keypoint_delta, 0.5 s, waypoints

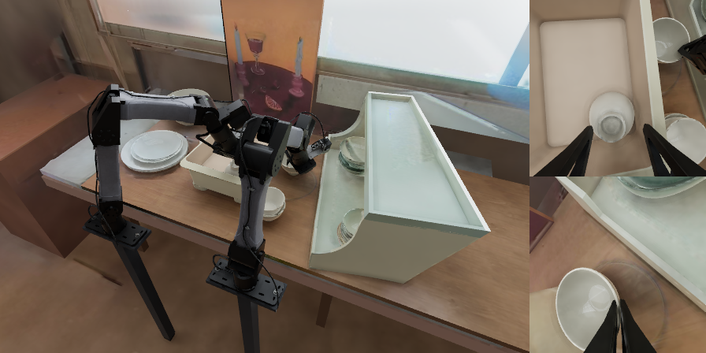R 127 780 892, 22 86 45, 48 31 -82, 6. L -95 698 852, 26 90 35, 85 -4 -52, 70. Camera 850, -1 68 73, 100 1 0

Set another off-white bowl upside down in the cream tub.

R524398487464477534458483549 L462464522535477481530511482
